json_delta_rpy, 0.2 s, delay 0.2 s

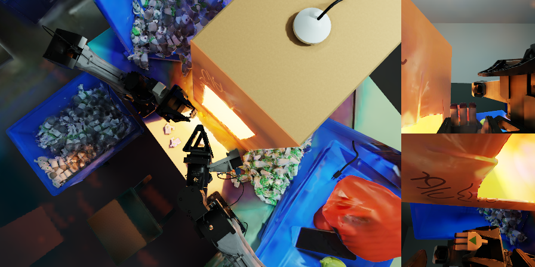R 109 -4 356, 66 74 -13, 1 -18 -98, 81. L 116 57 344, 27 -78 57, -95 -30 4, 32. Camera 79 -42 974, 4 6 -100, 80 -60 0

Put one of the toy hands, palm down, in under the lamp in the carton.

{"right": {"position": {"x": 2.4, "y": 13.2, "z": -1.9}, "rotation": {"roll": -0.2, "pitch": 0.9, "yaw": -0.1}}, "left": {"position": {"x": -0.1, "y": 0.2, "z": 0.4}, "grip": 0.29}}
